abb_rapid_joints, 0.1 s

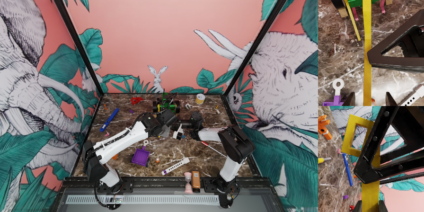R joints 28 104 46 62 -63 -73, 296 23 206, -1 100 4, 25 -3 97, 18. L joints -55 89 88 -65 -18 -37, 249 45 219, 47 -14 -87, -24 -97 2, 35. Camera -118 71 880, 63 -2 -77, 0 -100 2
T_ROB_R: MoveAbsJ [28.3,103.8,45.8,61.8,-62.8,-72.5], vmax, fine, tool0;
T_ROB_R: g_MoveTo 18.4;
T_ROB_L: MoveAbsJ [-54.5,88.9,87.6,-64.8,-18.2,-37.1], vmax, fine, tool0;
T_ROB_L: g_MoveTo 35.0;

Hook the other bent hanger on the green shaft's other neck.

T_ROB_R: g_MoveTo 0.0;
T_ROB_L: MoveAbsJ [-53.8,89.0,87.5,-64.0,-18.2,-36.6], vmax, fine, tool0;
T_ROB_L: g_MoveTo 35.1;
